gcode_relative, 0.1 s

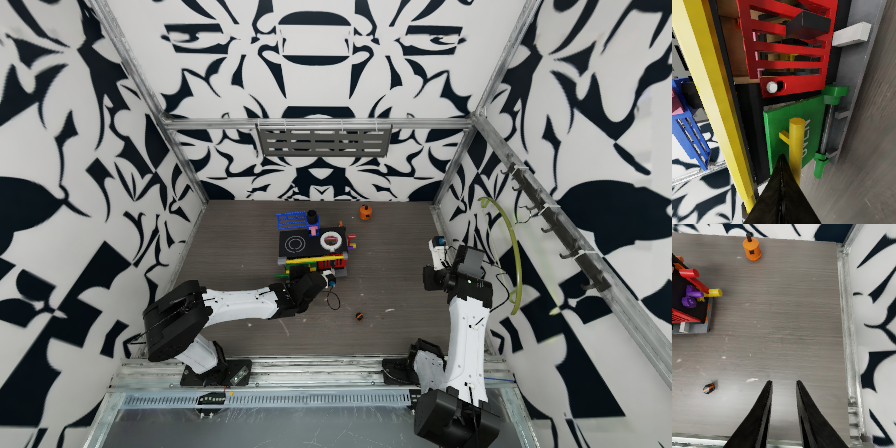R 238 -349 208, 62 4 -79, 7 -100 0, 25. L 302 62 124, 89 7 -46, -46 2 -89, 0. Camera -129 -46 891, 63 -2 -77, -1 -100 1

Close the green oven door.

T1 G91 G1 X0.0 Y0.0 Z0.0 A0.0 B0.0 C0.0 S24.8
T2 G91 G1 X0.2 Y-0.4 Z0.3
